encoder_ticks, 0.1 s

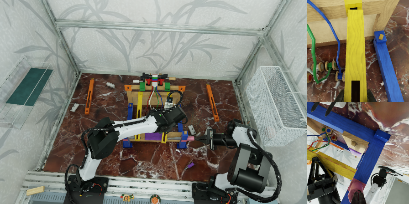R joints -18 83 44 -61 -59 48, 224 -227 114, 19 84 -50, -90 -6 -43, 0. L joints -57 117 94 -33 -34 -42, 350 -73 118, 71 -7 -70, -10 -100 0, 25. Camera -155 -23 967, 57 3 -82, 6 -100 0
1838,2991,2549,1351,1375,2596,0,1397,3384,3118,1674,1657,1575,25

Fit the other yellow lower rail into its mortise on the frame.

1838,2991,2549,1351,1375,2596,0,1399,3384,3117,1675,1655,1577,0
